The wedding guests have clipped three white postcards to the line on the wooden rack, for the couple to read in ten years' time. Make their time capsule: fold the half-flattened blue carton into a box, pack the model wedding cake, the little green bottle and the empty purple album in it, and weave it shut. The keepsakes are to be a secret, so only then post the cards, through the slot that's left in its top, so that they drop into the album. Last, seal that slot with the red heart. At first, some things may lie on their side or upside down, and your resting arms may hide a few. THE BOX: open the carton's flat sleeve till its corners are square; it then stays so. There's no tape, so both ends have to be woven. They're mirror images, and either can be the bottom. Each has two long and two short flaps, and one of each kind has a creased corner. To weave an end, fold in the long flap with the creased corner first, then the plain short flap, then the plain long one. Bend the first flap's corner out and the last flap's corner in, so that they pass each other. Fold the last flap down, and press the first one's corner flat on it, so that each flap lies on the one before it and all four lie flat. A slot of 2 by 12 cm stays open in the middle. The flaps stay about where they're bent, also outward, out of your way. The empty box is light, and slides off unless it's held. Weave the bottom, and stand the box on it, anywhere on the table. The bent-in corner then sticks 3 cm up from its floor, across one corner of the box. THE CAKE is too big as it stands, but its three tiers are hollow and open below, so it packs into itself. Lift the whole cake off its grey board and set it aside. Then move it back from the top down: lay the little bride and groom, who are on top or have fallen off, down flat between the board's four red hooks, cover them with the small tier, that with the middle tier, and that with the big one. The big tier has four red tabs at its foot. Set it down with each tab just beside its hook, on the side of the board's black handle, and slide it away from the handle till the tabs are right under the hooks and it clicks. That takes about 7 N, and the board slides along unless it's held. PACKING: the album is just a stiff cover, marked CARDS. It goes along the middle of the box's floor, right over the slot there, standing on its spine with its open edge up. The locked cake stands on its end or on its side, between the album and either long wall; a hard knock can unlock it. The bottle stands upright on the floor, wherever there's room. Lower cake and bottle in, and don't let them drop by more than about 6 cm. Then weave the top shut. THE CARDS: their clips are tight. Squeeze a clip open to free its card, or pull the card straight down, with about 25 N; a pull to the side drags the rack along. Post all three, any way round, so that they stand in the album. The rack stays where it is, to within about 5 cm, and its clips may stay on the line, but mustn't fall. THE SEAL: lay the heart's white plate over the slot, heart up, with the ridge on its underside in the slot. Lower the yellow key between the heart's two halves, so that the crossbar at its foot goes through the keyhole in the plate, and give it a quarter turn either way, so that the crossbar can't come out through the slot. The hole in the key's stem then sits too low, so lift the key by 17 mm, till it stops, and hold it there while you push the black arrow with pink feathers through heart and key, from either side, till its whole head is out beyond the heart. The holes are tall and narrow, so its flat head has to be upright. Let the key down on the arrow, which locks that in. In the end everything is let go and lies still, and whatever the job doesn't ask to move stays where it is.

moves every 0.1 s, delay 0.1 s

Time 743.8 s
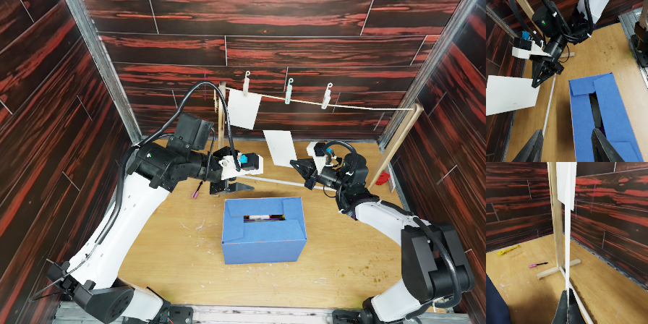C552 R539660377417512554555506583001 L507628340580556522498539408049

R515509451484503485500 L502483507507501498500
R511510461487502488500 L502490507505501498500
R508507459488500489500 L502495503503501499500
R505505456489498490500 L503497502
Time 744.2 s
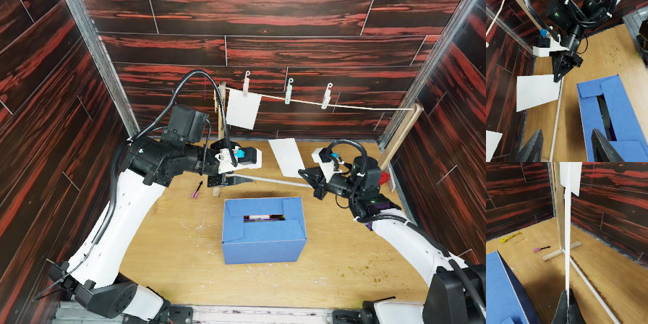C552 R543660366422528555560510580001 L507624342580554524498543410049

R504498449490497490500 L505499500501502499500
R503492458495497493500 L504500500
R497486459499493496500 L504500500
R492482460501490498500 L503499500
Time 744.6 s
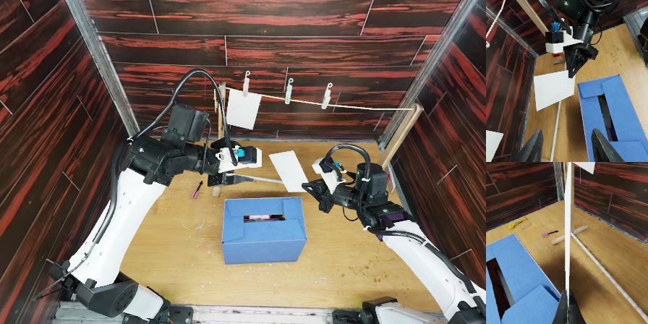C552 R544661354423538551559513580001 L507624342580555524498543410049

R488477456503488500500 L503499499
R479468457508484504500 L503499500
R471465460512480509500 L503500499
R474472470510482508500 L502500500
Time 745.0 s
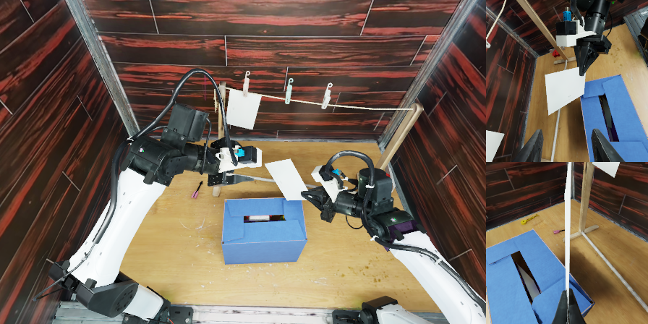C552 R539655344418536543550510586001 L508624343581554524498543410049

R474479481511481511500 L502500499
R473485488513480513500 L502501499
R469492494515476516500 L501502498
R468494497515475517500 L501502498
